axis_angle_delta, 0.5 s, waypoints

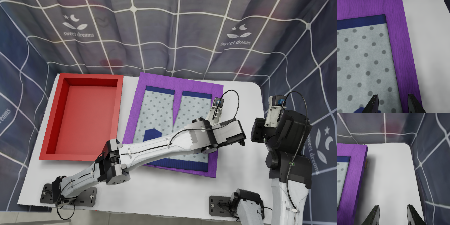R 257 -345 237, 73 -7 -68, -6 -100 4, 36. L 259 -187 157, 59 -16 -79, -23 -97 2, 36. Camera -37 -46 920, 40 1 -91, 7 -100 2

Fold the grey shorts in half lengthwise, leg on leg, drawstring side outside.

right position: 1.0 -1.3 1.5; rotation: 0.28 -0.28 -0.92 7.0; gripper: 3.6
left position: 2.9 -0.3 -5.3; rotation: -0.25 0.05 0.97 9.0; gripper: 3.6
